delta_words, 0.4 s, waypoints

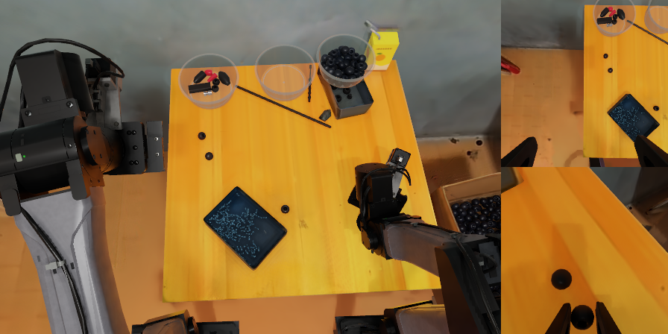R 274 820 311, 34 69 64, 88 0 -47, 25. L -196 517 260, -3 88 48, 100 1 6, 92. Camera 834, -2 92 40, 100 2 0

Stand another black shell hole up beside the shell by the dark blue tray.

R up 20 near 5 tipaway 3 tipleft 1 close 11 L right 0
